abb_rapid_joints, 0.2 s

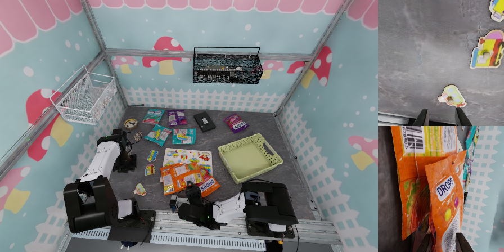R joints 88 111 42 21 59 -48, 154 58 48, 87 32 -38, 35 16 92, 27. L joints 15 74 52 -68 0 0, 190 355 101, 0 -1 -100, 26 -97 0, 28. Camera -117 55 833, 64 3 -77, 6 -100 1
T_ROB_R: MoveAbsJ [88.3,111.0,42.4,21.0,59.4,-48.0], vmax, fine, tool0;
T_ROB_R: g_MoveTo 27.4;
T_ROB_L: MoveAbsJ [14.7,73.7,51.5,-67.8,0.4,0.1], vmax, fine, tool0;
T_ROB_L: g_MoveTo 28.3;

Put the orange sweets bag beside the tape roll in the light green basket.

T_ROB_R: MoveAbsJ [88.3,111.2,42.7,21.3,59.4,-48.0], vmax, fine, tool0;
T_ROB_R: g_MoveTo 15.4;
T_ROB_L: g_MoveTo 28.0;
